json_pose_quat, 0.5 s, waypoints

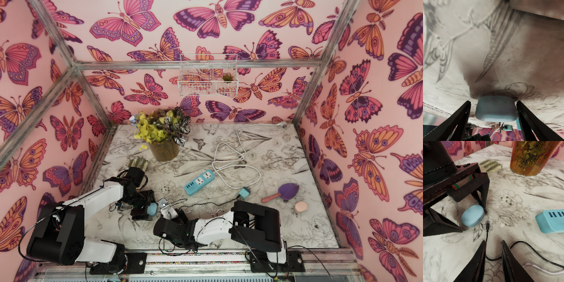R 171 126 55, 67 47 -58, 58 -81 1, 26. L 198 212 21, -3 -31 -95, 100 -2 -2, 76. Camera -120 -58 888, 63 0 -77, -1 -100 -1
{"right": {"position": [0.171, 0.126, 0.055], "rotation": [0.134, -0.846, -0.273, -0.438], "gripper": 0.026}, "left": {"position": [0.198, 0.212, 0.021], "rotation": [0.102, 0.704, 0.693, -0.119], "gripper": 0.076}}

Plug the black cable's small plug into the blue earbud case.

{"left": {"position": [0.203, 0.212, 0.020], "rotation": [0.104, 0.710, 0.687, -0.117], "gripper": 0.045}}
